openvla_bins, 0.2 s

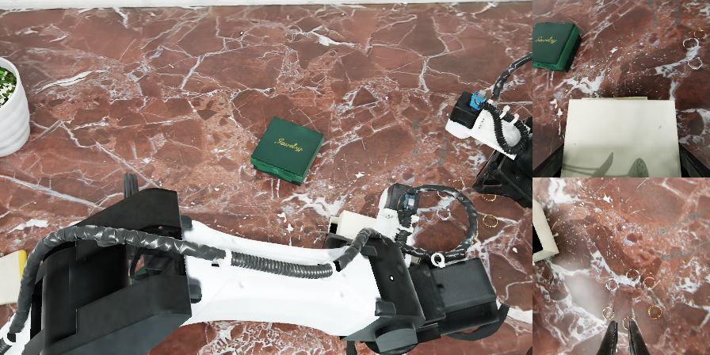R 291 7 759, -34 32 89, 57 -68 46, 12. L 131 98 733, 5 -25 97, 97 25 1, 88. Camera 727, 0 -55 -83

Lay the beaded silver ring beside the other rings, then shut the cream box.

128 129 128 127 129 128 34 126 126 129 128 128 128 229
